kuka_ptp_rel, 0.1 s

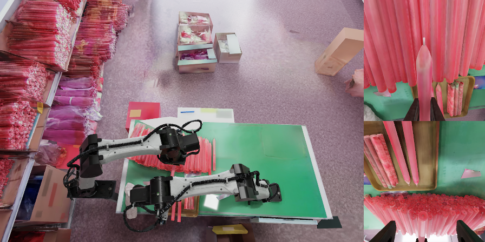R joints 97 125 118 -87 15 -77, -4 23 137, 26 -3 -96, 11 99 -1, 70. L joints -74 116 102 -74 0 -65, 112 2 124, 2 -5 -100, -15 -99 4, 13. Camera -126 -25 967, 46 0 -89, 2 -100 1

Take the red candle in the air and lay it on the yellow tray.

R: GRIP(70.3)
L: PTP_REL {A1 -0.96, A2 -0.46, A3 -0.97, A4 0.35, A5 0.10, A6 -0.85}
L: GRIP(10.4)
